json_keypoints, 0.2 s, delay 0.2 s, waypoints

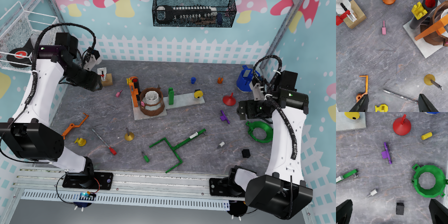R 238 -336 229, 49 7 -87, 14 -99 0, 93. L 313 289 254, 38 -15 -91, -35 -94 1, 59. Camera -198 -32 845, 56 2 -83, 5 -100 1
{"right": {"points": [179.1, -344.7, 333.6, 229.6, -280.4, 229.2, 245.5, -391.9, 229.0]}, "left": {"points": [267.7, 306.6, 363.4, 299.5, 251.9, 254.1, 327.2, 325.6, 253.7]}}

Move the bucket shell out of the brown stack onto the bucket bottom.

{"right": {"points": [178.6, -343.6, 333.3, 230.3, -279.9, 229.2, 245.9, -391.4, 229.6]}, "left": {"points": [313.3, 259.7, 367.8, 331.9, 216.9, 253.9, 359.6, 263.7, 253.8]}}
